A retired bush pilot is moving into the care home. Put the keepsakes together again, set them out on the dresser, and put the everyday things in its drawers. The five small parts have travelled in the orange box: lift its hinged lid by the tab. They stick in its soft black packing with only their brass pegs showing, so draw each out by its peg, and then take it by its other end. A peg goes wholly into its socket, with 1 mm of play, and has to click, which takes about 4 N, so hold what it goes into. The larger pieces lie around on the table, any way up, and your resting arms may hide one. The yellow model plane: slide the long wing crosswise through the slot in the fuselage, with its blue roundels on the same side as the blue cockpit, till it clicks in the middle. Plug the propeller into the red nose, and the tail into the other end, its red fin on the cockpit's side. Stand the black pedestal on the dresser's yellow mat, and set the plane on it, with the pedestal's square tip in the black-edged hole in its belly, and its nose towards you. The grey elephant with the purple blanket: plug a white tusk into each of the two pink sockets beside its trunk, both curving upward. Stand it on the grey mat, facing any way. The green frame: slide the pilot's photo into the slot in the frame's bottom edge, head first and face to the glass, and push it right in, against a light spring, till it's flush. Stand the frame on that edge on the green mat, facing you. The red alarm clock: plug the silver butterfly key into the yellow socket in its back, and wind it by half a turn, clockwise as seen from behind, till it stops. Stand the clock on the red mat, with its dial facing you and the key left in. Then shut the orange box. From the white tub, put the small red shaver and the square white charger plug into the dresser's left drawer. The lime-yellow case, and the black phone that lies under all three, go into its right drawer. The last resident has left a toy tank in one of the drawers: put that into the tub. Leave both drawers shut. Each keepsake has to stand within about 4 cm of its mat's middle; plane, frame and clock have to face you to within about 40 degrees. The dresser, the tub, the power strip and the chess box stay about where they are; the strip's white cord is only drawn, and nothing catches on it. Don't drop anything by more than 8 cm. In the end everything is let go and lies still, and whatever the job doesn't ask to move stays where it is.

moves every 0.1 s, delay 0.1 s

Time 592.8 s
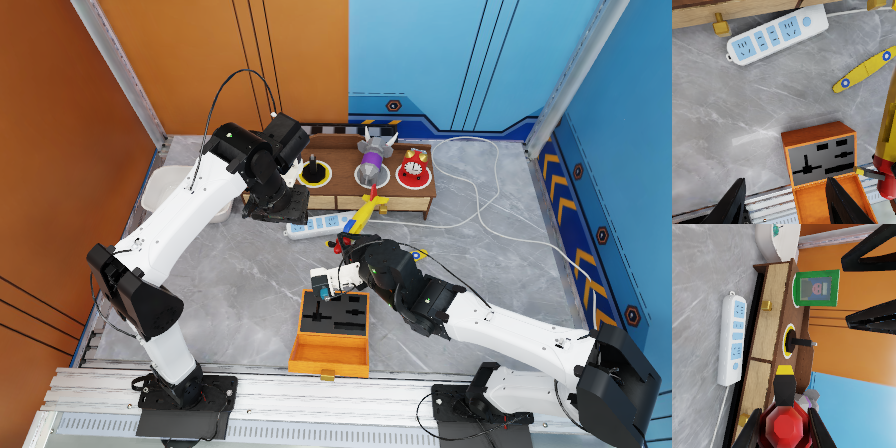C557 R498672349449538577485408535031 L473666355517598514596487476059

R530476513499510502490 L502503500
R529475513500510503490 L508508502501505499500
R530477513500510503490 L515512503502508499500
R535476517500512503490 L520517504503511498500
R527478513500510503490 L519514504503510498500
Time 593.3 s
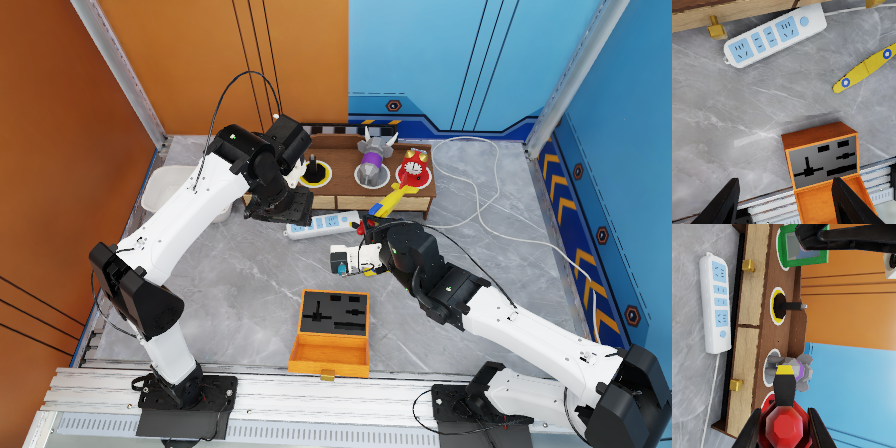C557 R511665356460537584493408537031 L474667356517597514595487473064

R526477513501509504490 L522517506504511497500
R528478515502510505490 L526519507505513497500
R535476519502512506490 L530523507505516497500
R527478514502510506490 L526518506504513497500
R524476515504509508490 L527518507505513496500
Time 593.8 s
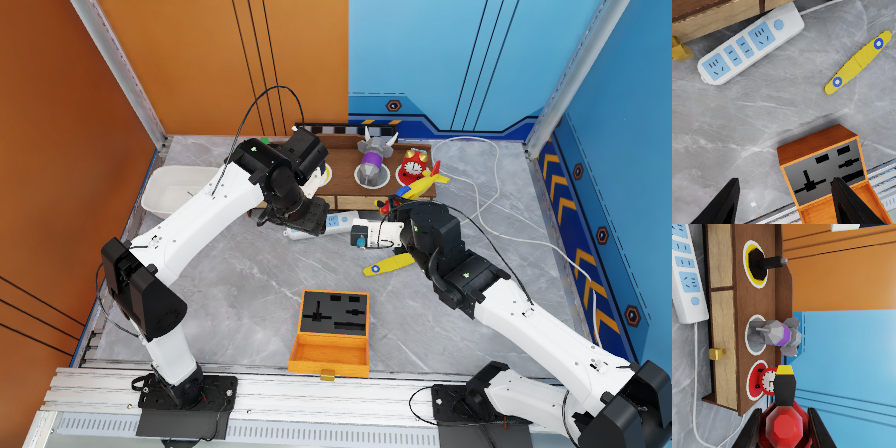C557 R524659363472535589502407537031 L482674356520597516590488458064

R525476518505509509490 L528519507506514495500
R531474524506511510490 L532522506506516495500
R523474520507509509490 L528518505505514495500
R518471522508507510490 L529518506505514495500
R518472525509507510490 L530518506506514495500
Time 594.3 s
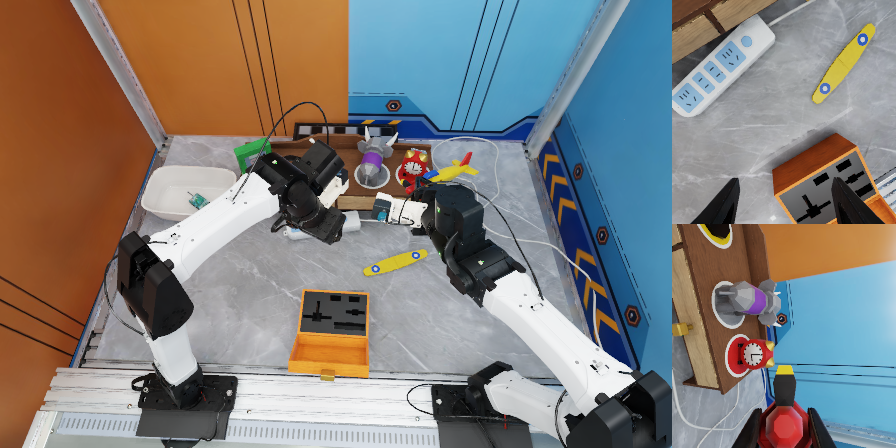C557 R535654370483530594513406533031 L490681358525595517582489444064

R524470531510509511490 L533521505506516494500
R519472524510507509490 L528518503505513495500
R518469523511506509490 L530519504506515494500
R519467524513506509490 L534520505507517493500
R520467525513506509490 L534521504507517493500
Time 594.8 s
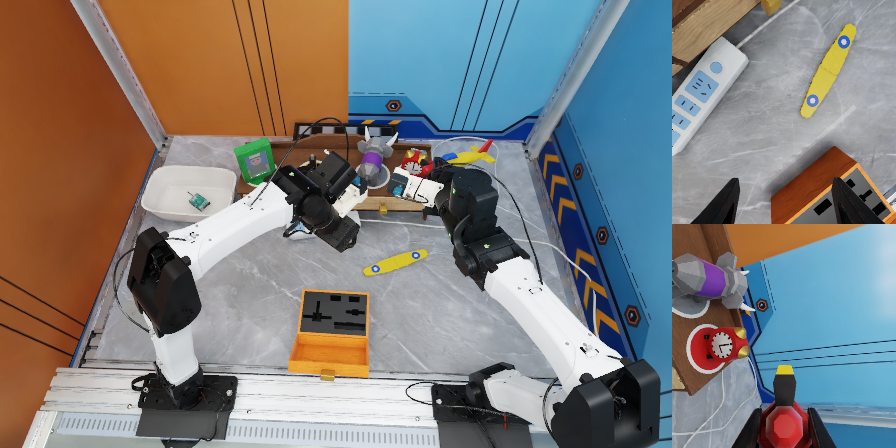C557 R545649380491523597524406524031 L498688359531593519571490430064

R515471518511505507490 L538526503508519493500
R507475510509502506490 L540527503510520492500
R501478505508500505490 L536521503509518492500
R500481503506500504490 L537523503509518491500
R499484502505500503490 L537522504510518491500
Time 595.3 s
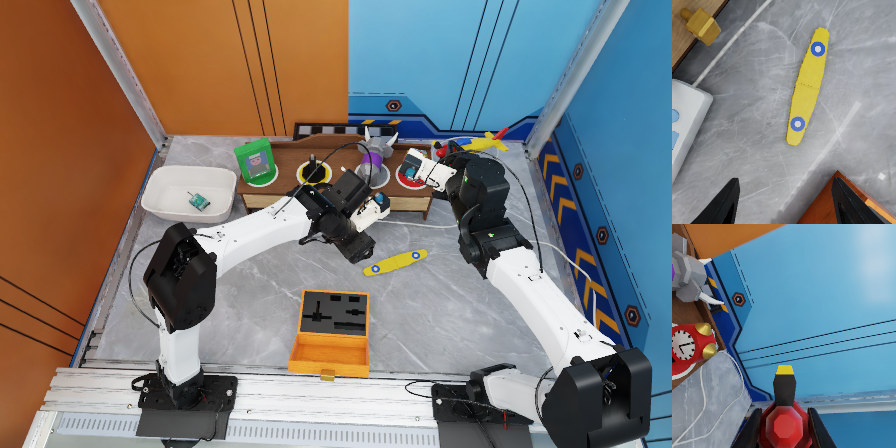C557 R551645385496516599530406516031 L509698359539590518554493416064

R499486502504500502490 L534521503509517491500
R499487502504500502490 L529522501507514493500
R499487502504500502490 L523519501506511493500
R499488502504500502490 L518517500505508494500
R499487501504500502490 L515515499504507494500
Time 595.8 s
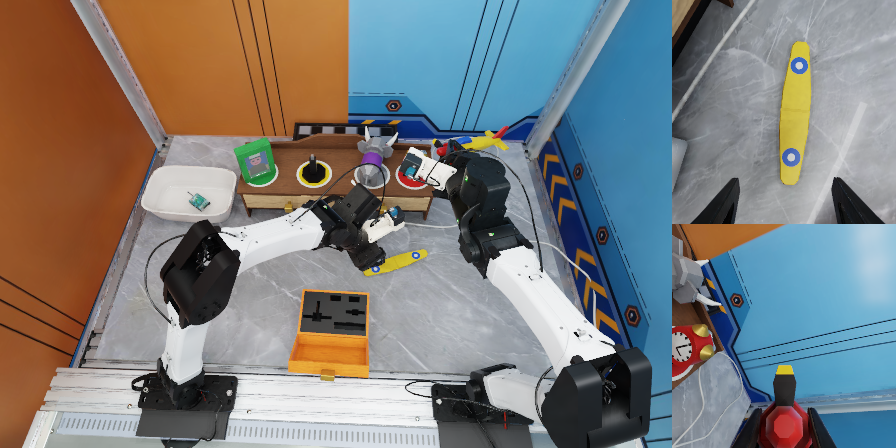C557 R551645385496515599530406516031 L517706359546587519541498409064

R499487501504500502490 L514513499503506495500
R499487501504500502490 L512509499502505495500
R499487501504500502490 L510508499501504496500
R499487501504500502490 L508510497500503496500
R499488501504500502490 L506512497500503497500
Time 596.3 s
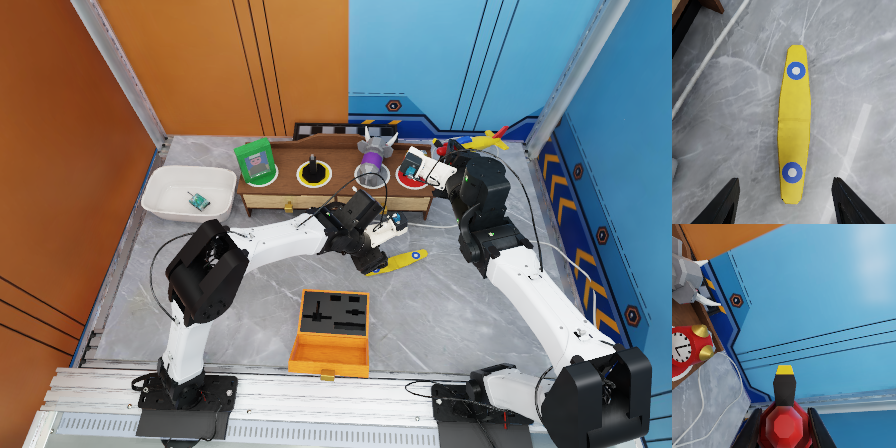C557 R551644385496515599530406515031 L520711360549585520537500407064

R499491501503500502490 L505514496499503497500
R499495500 L506511496499502497500
L506507497499502497500
L506504497499502497500
L506503497499502497500
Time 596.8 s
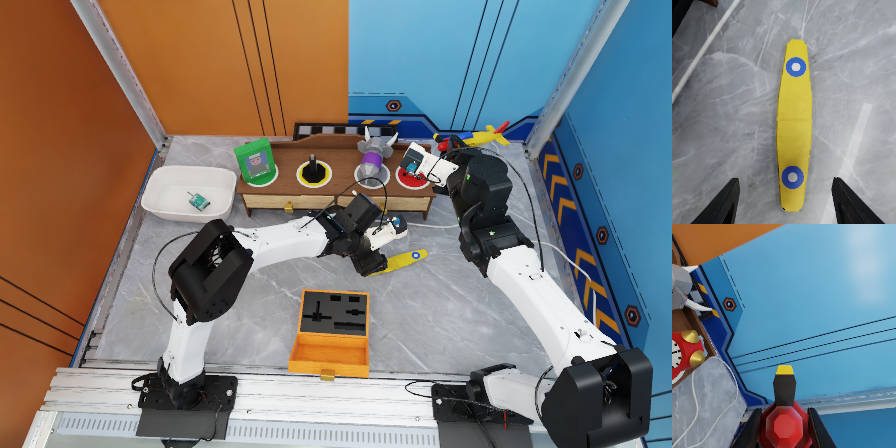C557 R551642386496512599532406512031 L520714360549585519536500407064

L505503497499502497500
L505503497499502497500
L505503497499502497500
L505504497499502497500
L505504497499502497500
L504504497
L503504497
L503504497
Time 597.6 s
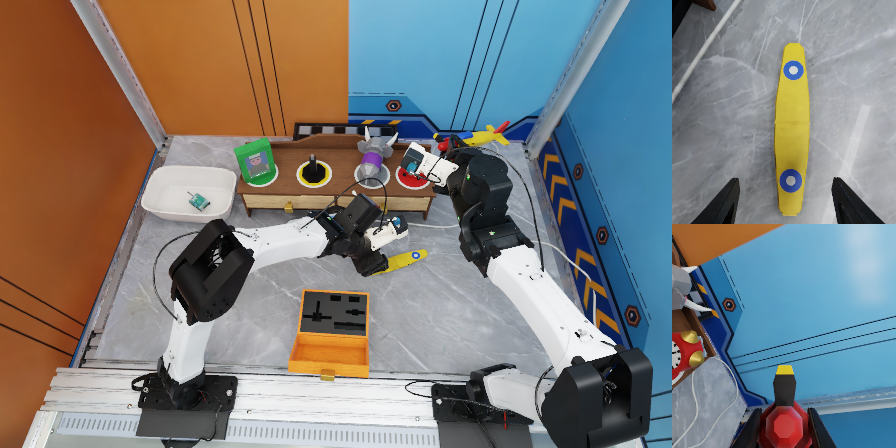C557 R551641386496512599532406512031 L521714359551584519536499407064

L502503498
L502502499
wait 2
L501502499
L501505499
L502511498
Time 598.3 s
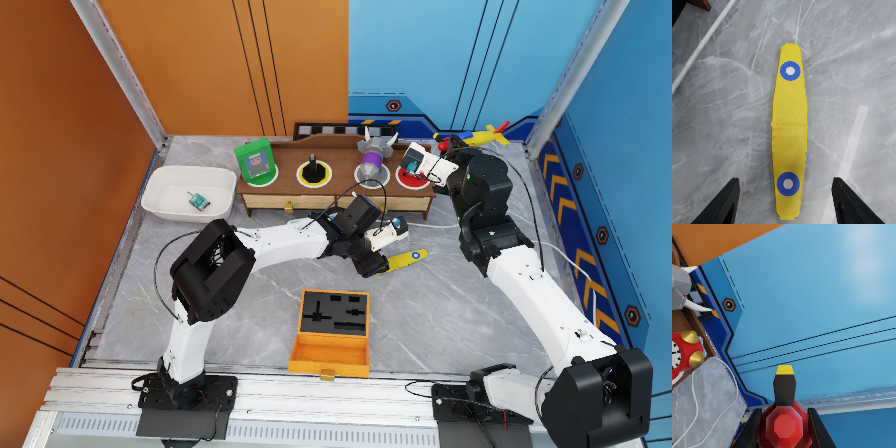C557 R551641386496512599532406512031 L521715359552583518535498406064

L503515498500501501500
L503516498
L503513499
L502509500
L502507501
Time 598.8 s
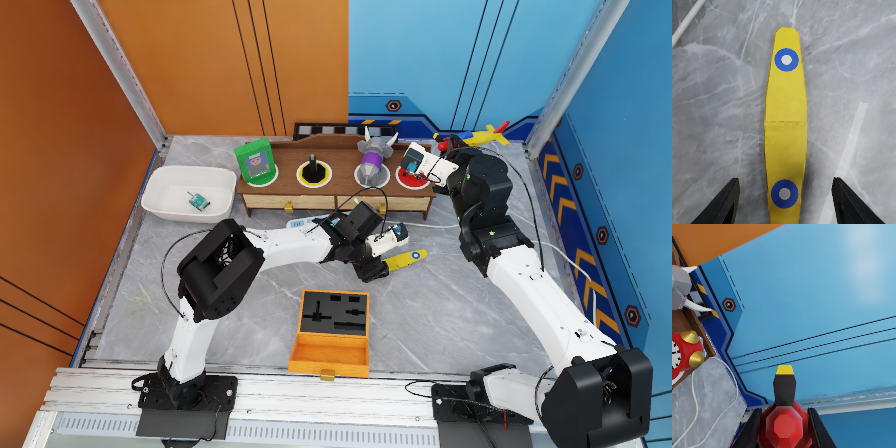C557 R551641386496512599532406512031 L522720358551584517534498406064

L502508501
L502509500
L501507500
L501504500
hold
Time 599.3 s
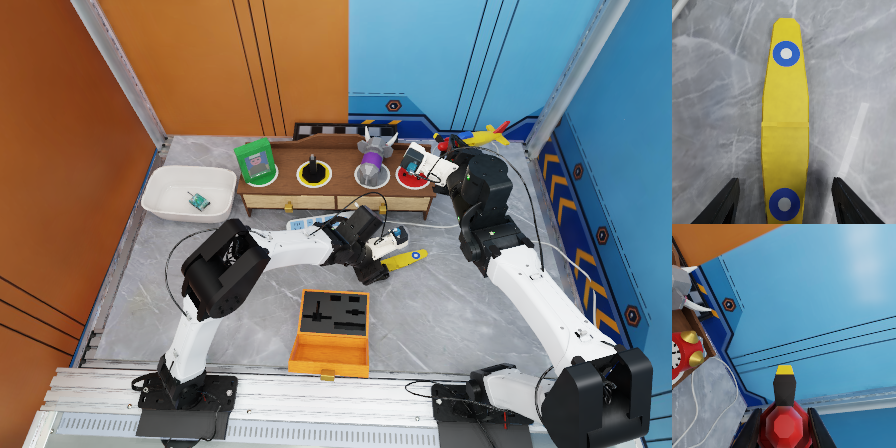C557 R551641386496512599532406512031 L522723358551584517534498406064

hold
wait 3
L500502500
L499502500
L499506500
L499508500
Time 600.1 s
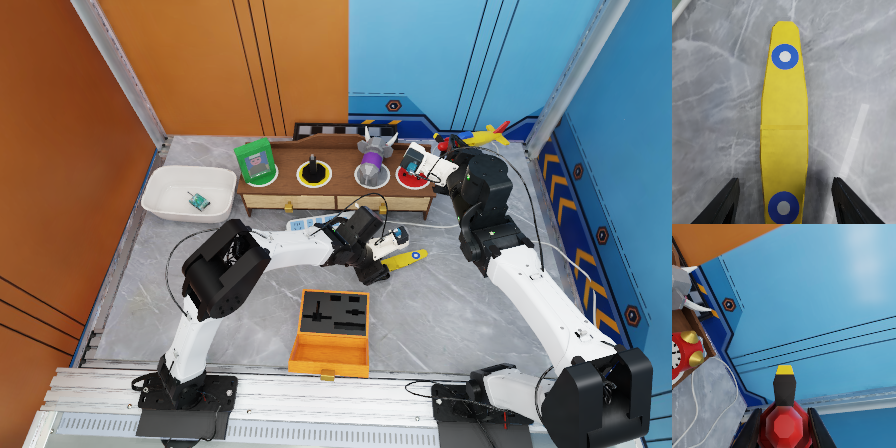C557 R551641386496512599532406512031 L522723358552584517534498406064

L499508501
L499508501
L498510500
L498512500
L497515499
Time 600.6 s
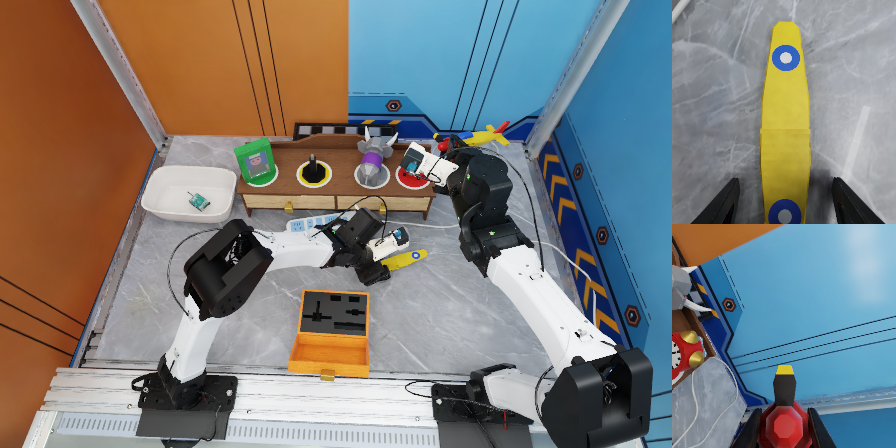C557 R551641386496512599532406512031 L523725359553583518533499406064

L500500500500500500500
L500500500
hold
hold
L499501499500500501460
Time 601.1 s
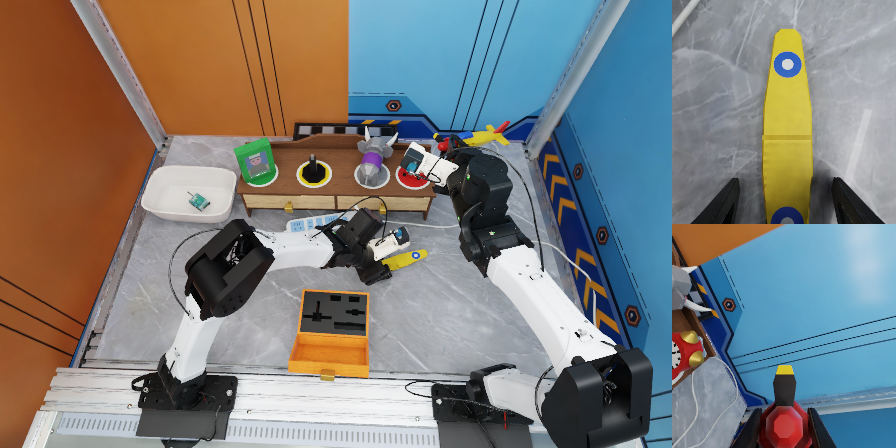C557 R551641386496512599532406512031 L524725359554582519533500406064

L499502499500500501460
L499503499499500501460
L498504499499500501468
L498504499499500501468
L498504499499500501468
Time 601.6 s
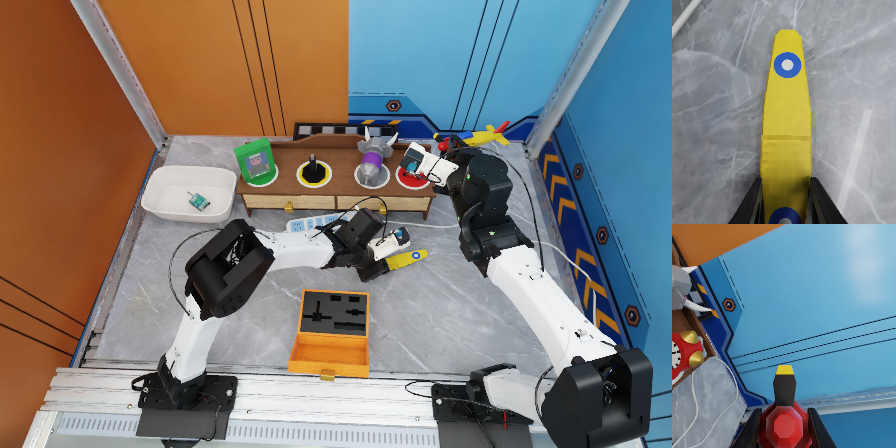C557 R551641386496512599532406512031 L524724359555582519533500406033

R498501500501498499490 L498503499
R496502499501496499490 L498502499
R487506495502490496490 L498492499
R479512491503484494490 L498482499
R474517487504479492490 L490470499
R471521484505477491490 L482458500500501501490
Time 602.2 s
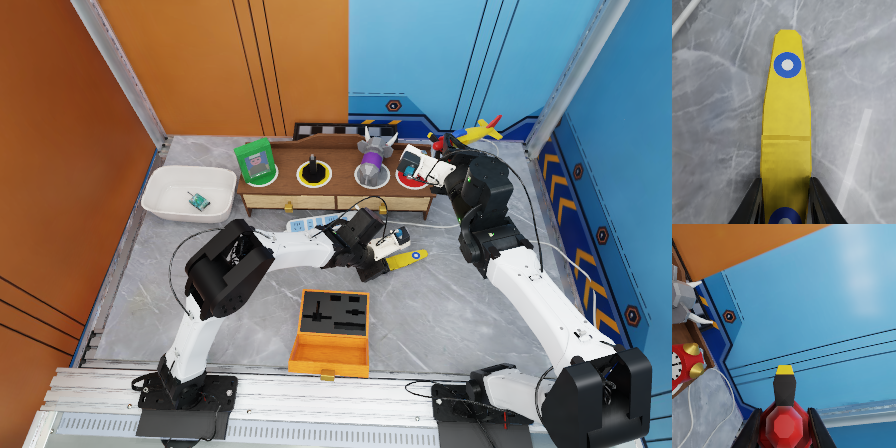C557 R547641385487508599529405512031 L524724359554582519533500406033

R478515487505481492490 L482457500
R479510487506483493490 L477452503502502498490
R481508488506484494490 L470453504502502498490
R480511487506483494490 L463455502502503498490
R485512488504487494490 L470462501502503498490
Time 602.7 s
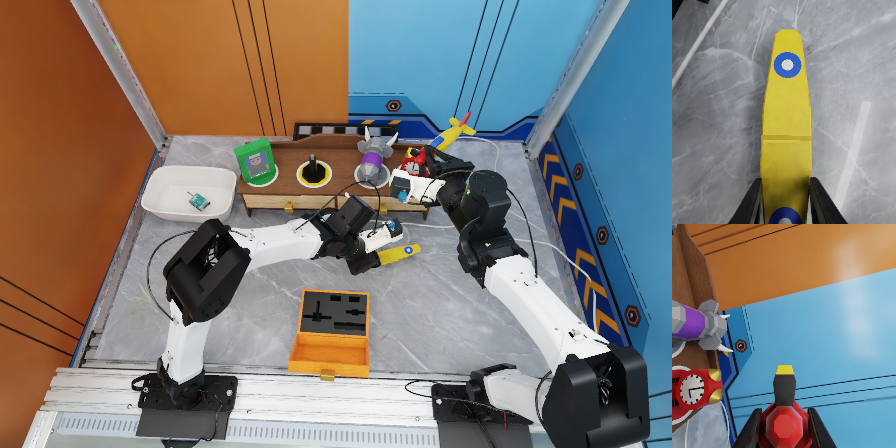C557 R538645382465505594520403512031 L516714359552583518532500405033

R485514488504487494490 L471462499502504498490
R484516488504486494490 L470463498502504498490
R482519487504484494490 L464460497501504498490
R486519490503487494490 L470463498502503498490
R485521490502487494490 L471462498502504497490
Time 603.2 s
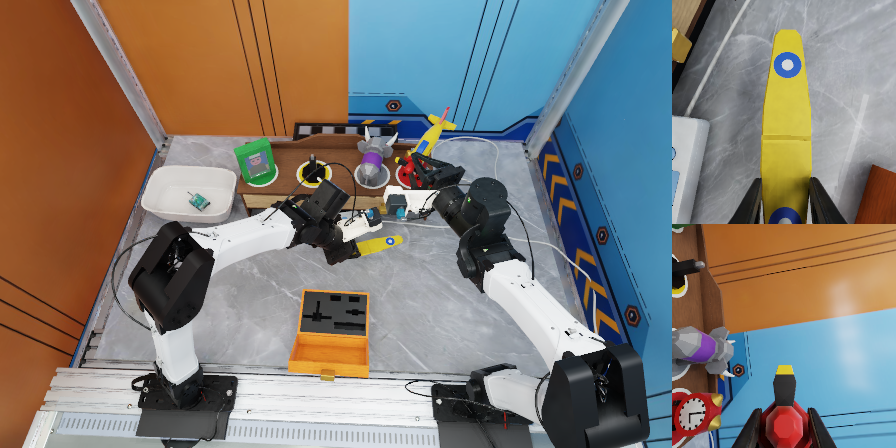C557 R532646378451501587514401509031 L506705360552584517529501404033

R484523490502486494490 L469464495502505497490
R482526489502485493490 L463462494502504498490
R486525491501488494490 L469466495502503498490
R486525489502487494490 L470465493503504497490
R485525488503486494490 L469466491502505497490
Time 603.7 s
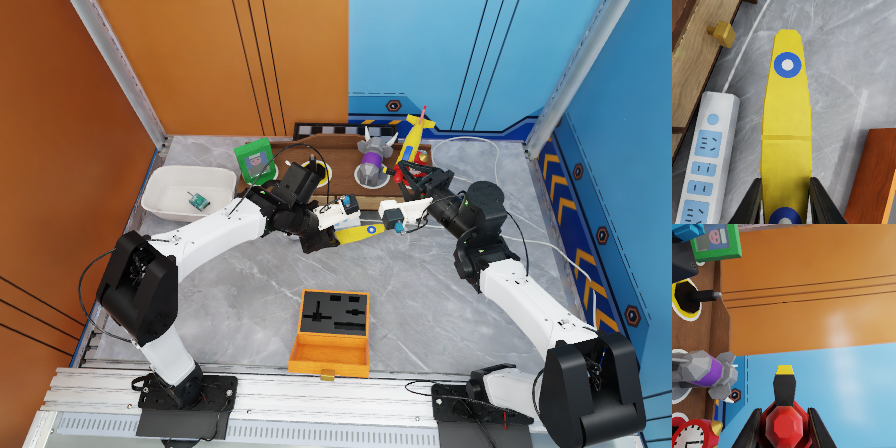C557 R525648375437498577508400504031 L493694362553583518527504404033

R483526486503485494490 L463463491502504497490
R487525489501488494490 L470467492503503497490
R487524487502487494490 L471466490503504497490
R485524486503486494490 L469466489503504496490
R483528485503484494490 L463463489503504496490
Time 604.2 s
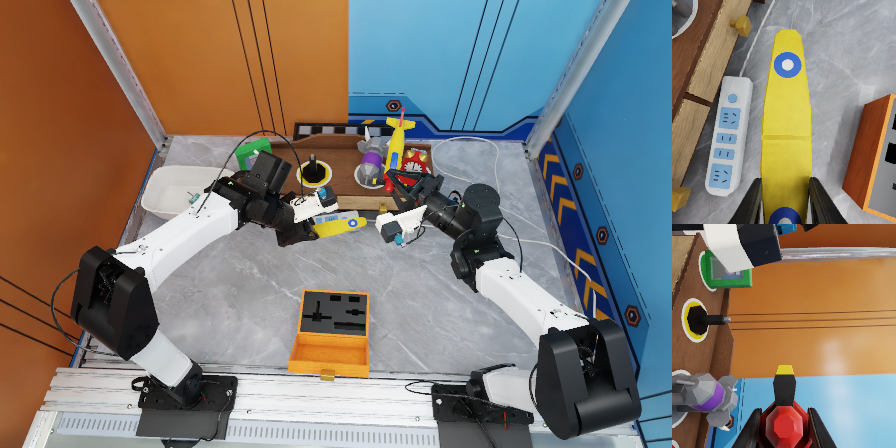C557 R520651372425497566503400498031 L481686362554582519525505403033

R486528487501487495490 L471465491504503496490
R485527485501487495490 L473463489505504496490
R485526484502486495490 L472461488505505496490
R483527483503485494490 L466457489506504495490
R485527485501487495490 L473461490506503495490
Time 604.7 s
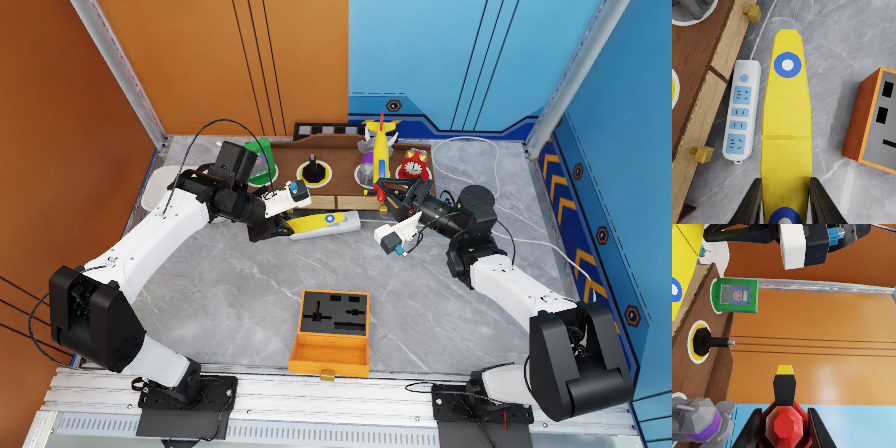C557 R515654369416496553500400492031 L468678362555581520524507403033

R483529482502484495490 L480462487506504495490
R482529480504482495490 L485463487505505495490
R485528482502485495490 L489467489505504495490
R489524485501489496490 L500472493505502496490
R493517488500493497490 L512478493503502496490
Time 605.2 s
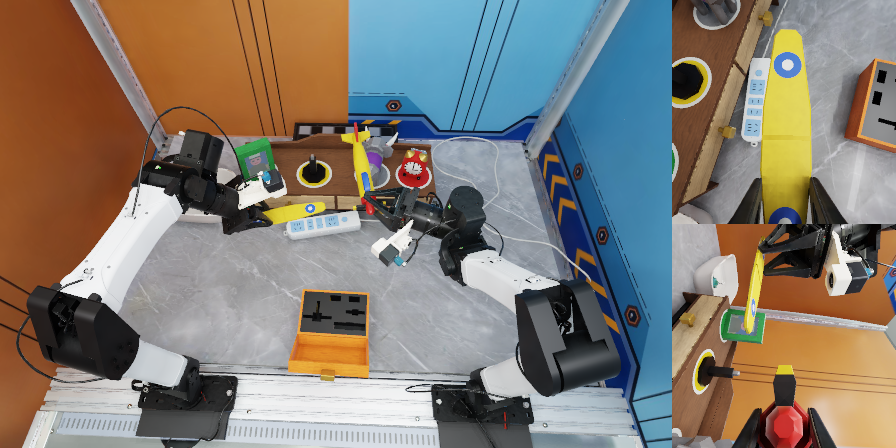C557 R509659365407497537498401485031 L459670361557579523523511403033

R495517491499495497490 L516480496503502496490
R496519493497496497490 L516480498503501496490
R497520495496497497490 L512483500502499497490
R498520496495498497490 L510486502502498497490
R498519497495499497490 L509487504502498498490
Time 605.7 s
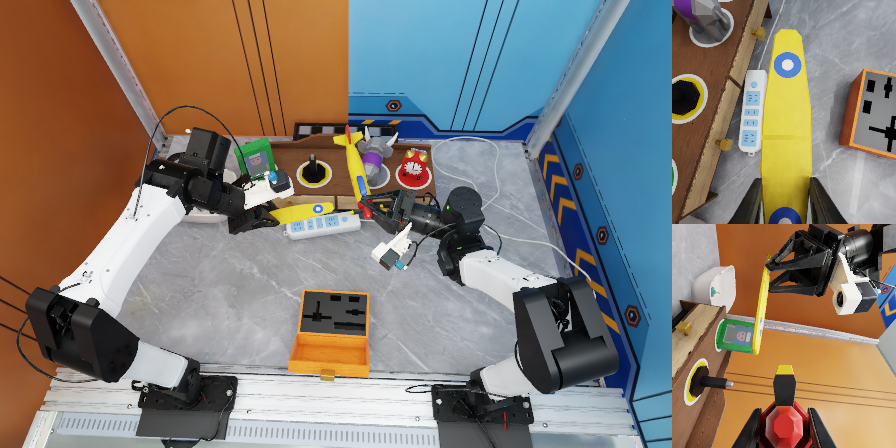C557 R507659363405496532498402481031 L464667360559578521520511403033

R499518497495499497490 L508488505502498498490
R499518497495499497490 L509487506503498498490
R499519498495499497490 L507487505503498498490
R499518498494499497490 L504487504503498499490
R499518498494500497490 L502487504503498499490
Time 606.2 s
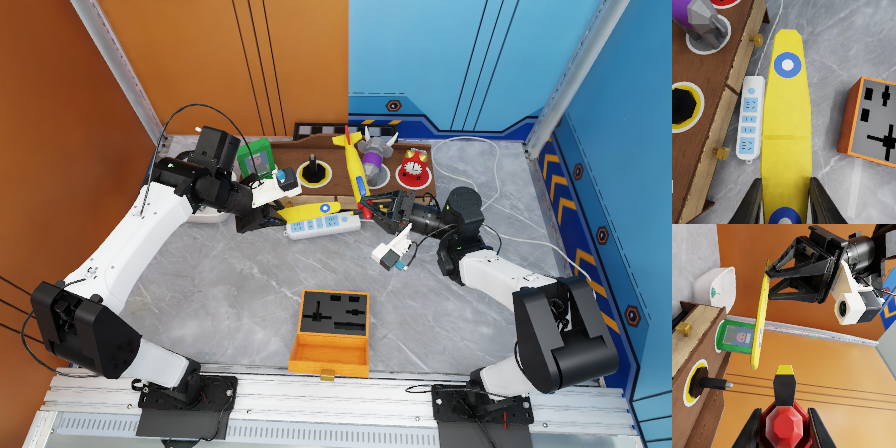C557 R507659362405496531498402480031 L467667360560578520520510402033

R499518498494500498490 L500488504503498499490
R499518498494500498490 L500489503503498498490
R499518498494500498490 L500489502503498498490
R499519498494500497490 L500489502503498498490
R499519499493500497490 L500489502503498499490
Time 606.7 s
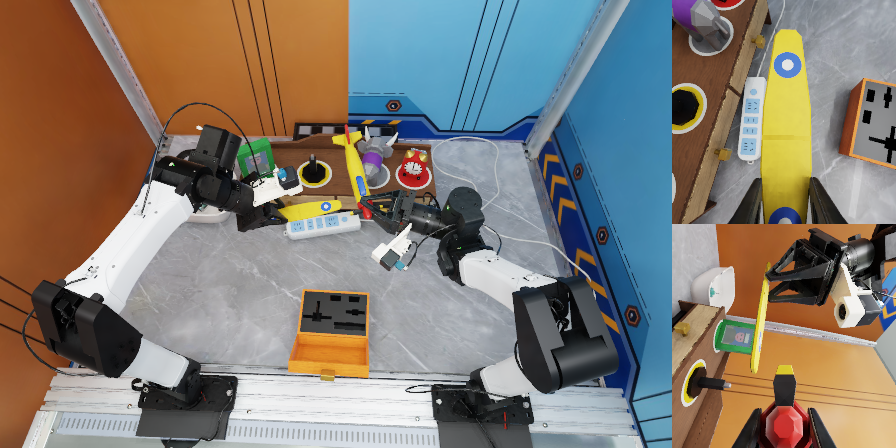C557 R507659362405496531498402479031 L468667361560578521520511403033

R499519499493500497490 L500489501503498499490
R500519499493500497490 L500489501503499499490
R500519499493500497490 L500489501503499498490
R500518499494500497490 L500489501503499498490
R500518499494500497490 L500489501503499498490
R500518499494500497490 L500489501503499498490
R500518499494500498490 L500489501503499498490
R500518499493500498490 L499489501503499498490
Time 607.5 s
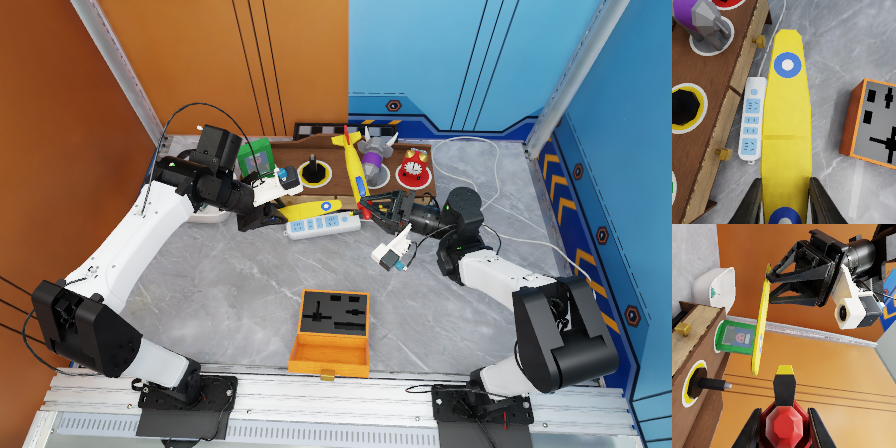C557 R507659362405496531498402480031 L468667361559578521520511403033

R500517499494500498490 L500490501502499498490
R500513498495500498490 L500490500
R500512498495500498490 L500490500
R500512498495500498490 L500490500
R500511498496500498490 L499490500
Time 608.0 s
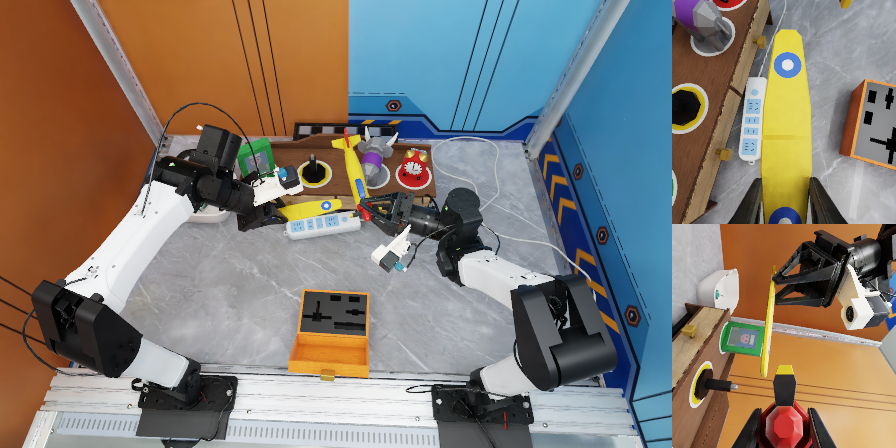C557 R507661362405497531497402482031 L468667361559577522521511403033

R500510498496500498490 L500490500
R500510498496500499490 L500490500
R500510498496500499490 L500490500
R500509498497500499490 L500491500
R500509498497500499490 L500491499
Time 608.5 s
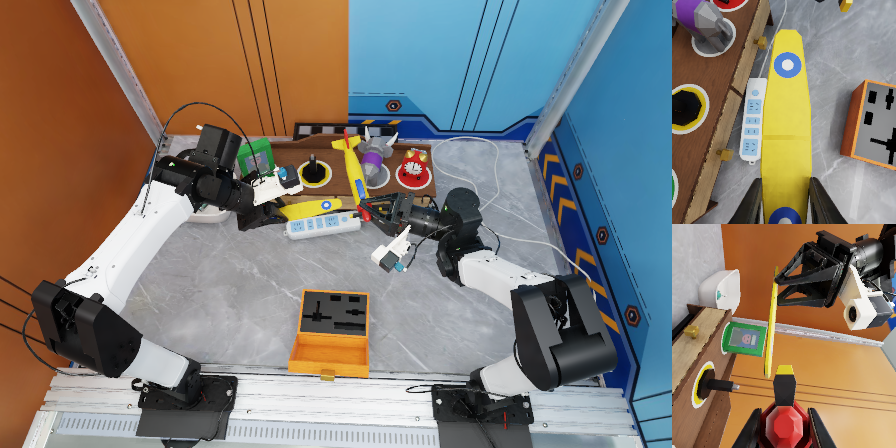C557 R507661362405497531497402482031 L468666361560577522521511403033

R500509498497500499490 L500492499
R500509498497500499490 L500493499
R500509498497500499490 L500493499
R500508499497500499490 L500493499
R500505500 L500493499
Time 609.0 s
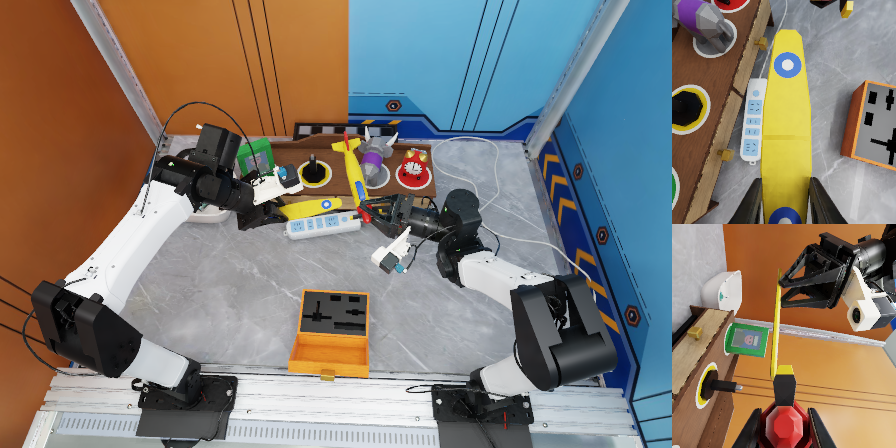C557 R507663362405498531497401483031 L468666361560577522521512403033

R500504500 L500493499
R500503500 L500493498
R500503500 L500494498
R500503500 L500495498
R500503500 L500497498
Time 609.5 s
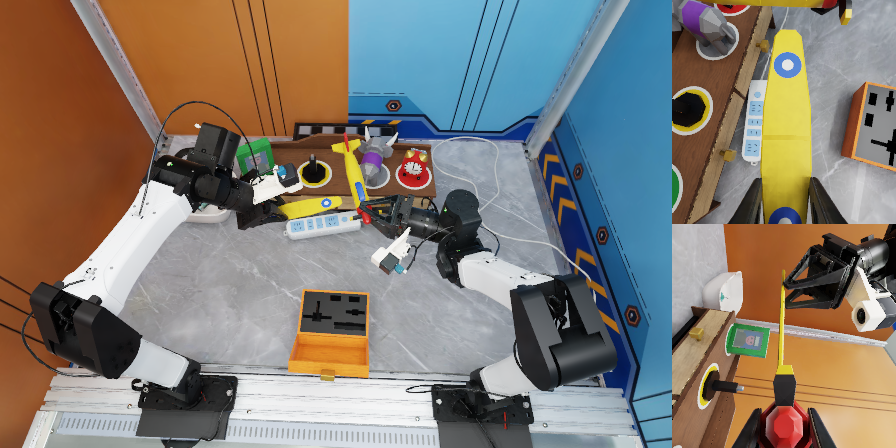C557 R507663362405498531496401484031 L468665361560577523521513403033

R500503500 L500498498
R500503500 L500498498
R500503500 L500498498
L500498498
L500498498
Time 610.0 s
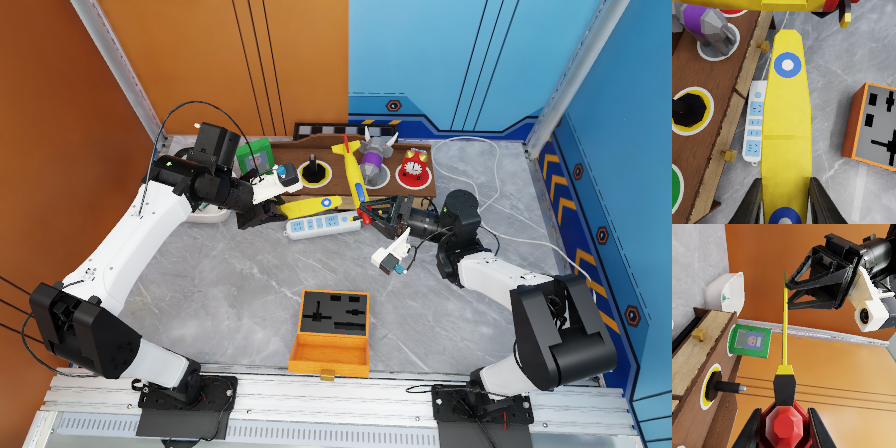C557 R507663362405499531496401485031 L468665361560577523521513403033

L500498498
L500498498
L505497500
L514496504501499498490
L517495507
L514498507
L507502507
L503507507
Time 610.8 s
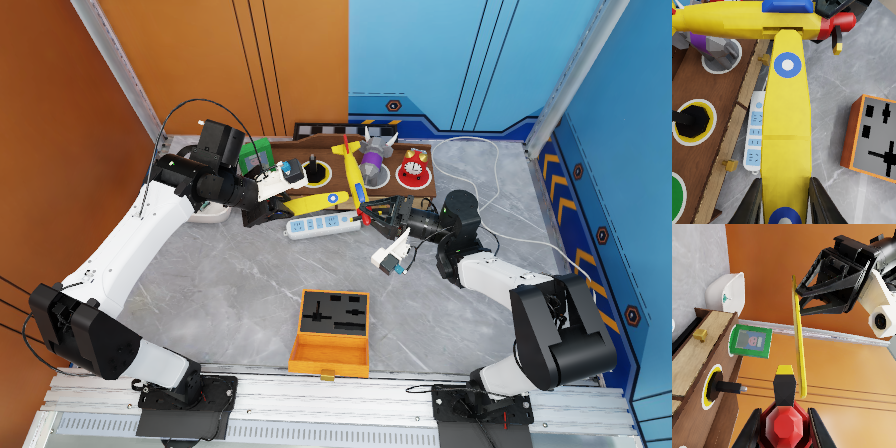C557 R507664362405499531496401485031 L472661361562574524522514403033

L502509506
L502509506
L502509506
L502509505
L502509506
L502509506
L502509506
L502509505
L502509505
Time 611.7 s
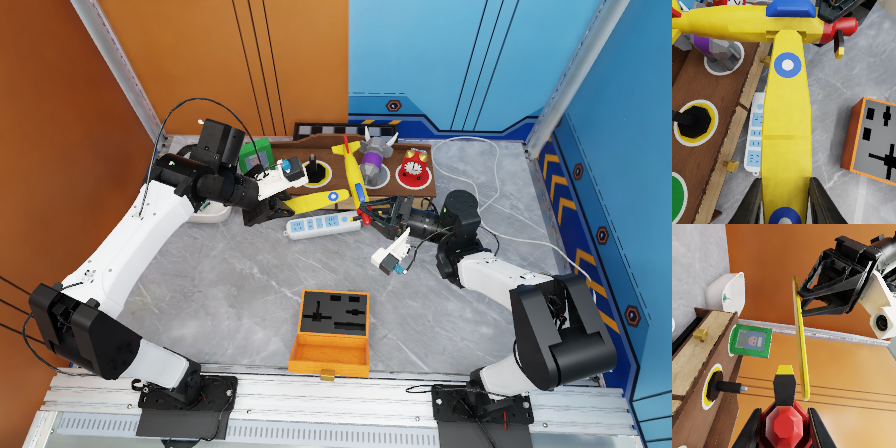C557 R507664362405499531496401485031 L472661362563574525523513403033

L501508505
L500506505
L500507504
L500506503
L500504503
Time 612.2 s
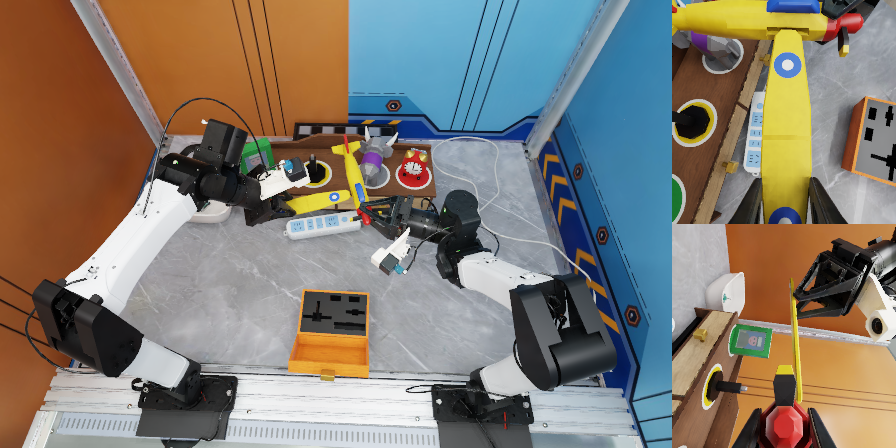C557 R507664362405499531496401485031 L473662362562574524523513403033

L500504502
L500504502
L500504502
L500504502
L500504502
L500504502
L500503501
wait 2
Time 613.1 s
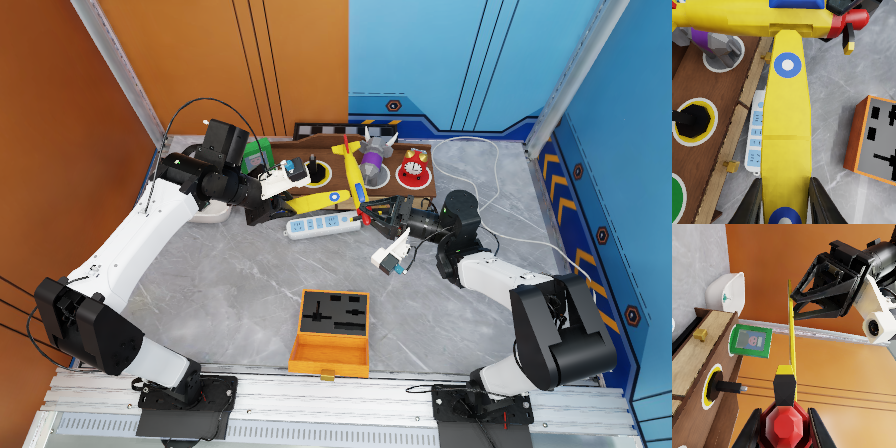C557 R507664362405499531496401485031 L473663363561575525523513404033

hold
L501501499
L502501499
L502501499499500501490
L502501499
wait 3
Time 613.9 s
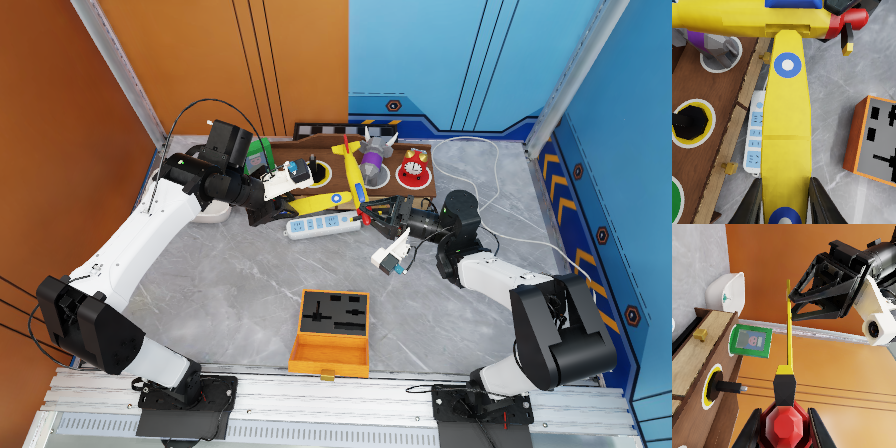C557 R507664362405499531496401485031 L474664363561576524522513403033

hold
hold
hold
hold
hold
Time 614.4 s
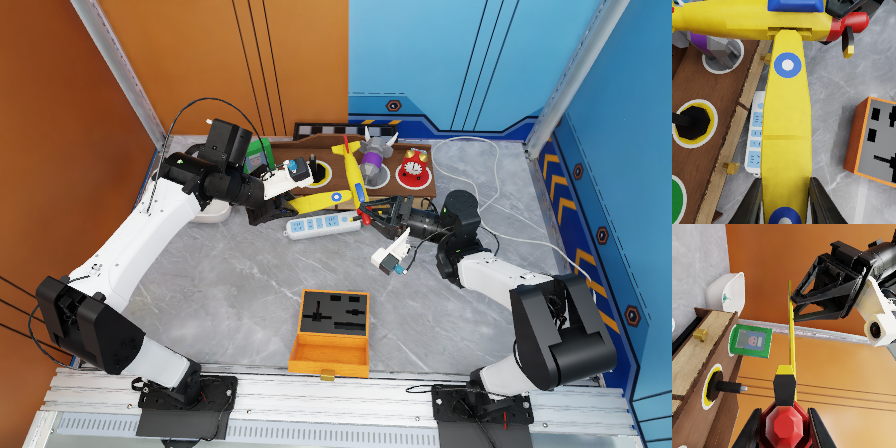C557 R507664362405499531496401485031 L474663363561575525523513404033

hold
hold
hold
hold
L501500500500500501507
L502499500
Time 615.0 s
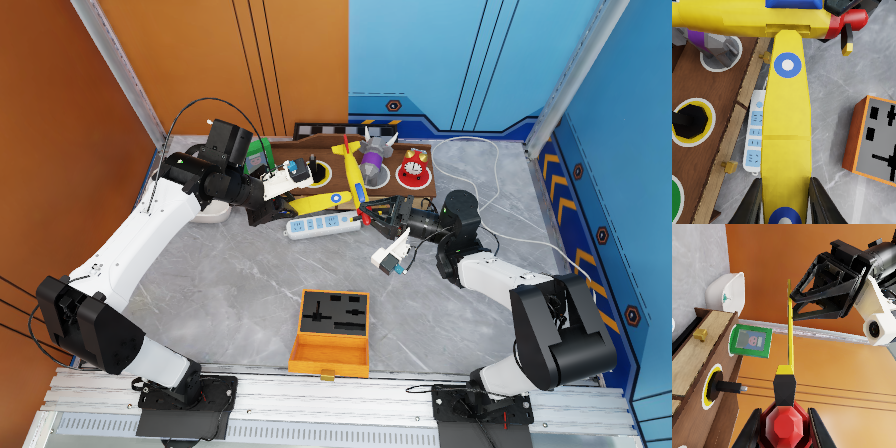C557 R507664362405499531496401485031 L473663363560576524523513403033

L504499501501500501500
L505499501
L506500502
L507499504
L506499504
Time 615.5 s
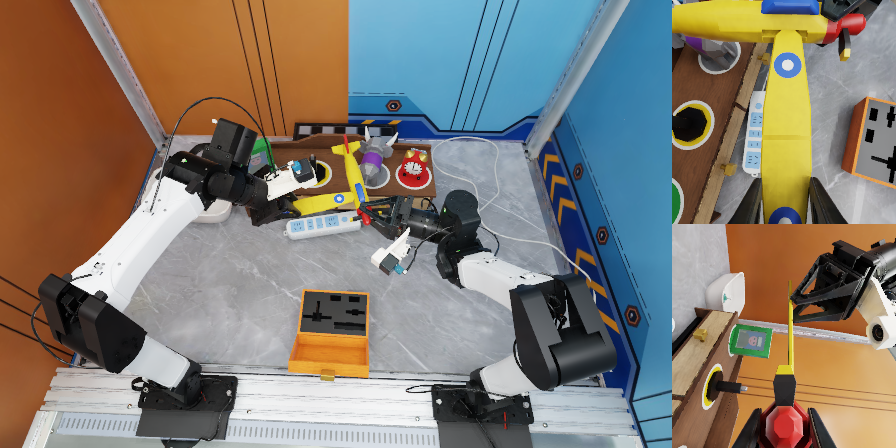C557 R507664362405499531496401485031 L475663362560577524522513403033

L506498505
L507498505502500499500
L507498506
L508497506
L509496508503501499500
